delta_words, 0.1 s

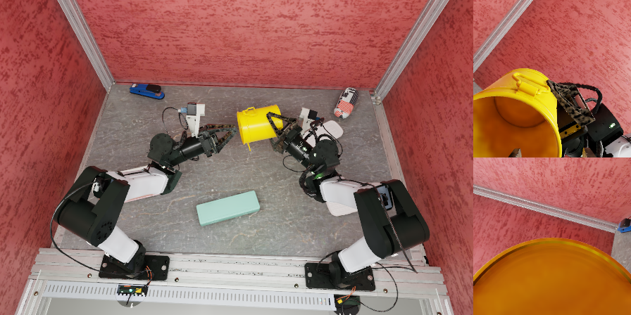R 101 665 508, -71 -17 68, 3 96 28, 93. L -6 638 462, 92 -23 33, 10 -66 -74, 39. Camera 916, 1 86 51, 100 -1 0

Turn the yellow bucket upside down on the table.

R left 14 down 46 near 4 tipaway 5 ccw 2 tipright 15 close 10 L left 34 down 6 near 9 tipnear 5 ccw 2 tipright 1 open 41
